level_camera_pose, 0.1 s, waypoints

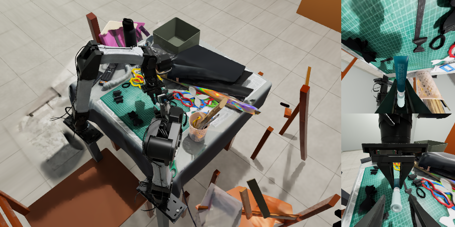R -46 943 719, -39 25 89, 92 2 40, 48. L -67 956 762, 14 92 -35, 92 1 40, 17. Camera 1060, 0 81 59, 100 0 0
R489736430461525589592502540048 L483739440514592465592501540017

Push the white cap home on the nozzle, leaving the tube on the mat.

R489734428460524589591501541054 L483739440515593465592501540014
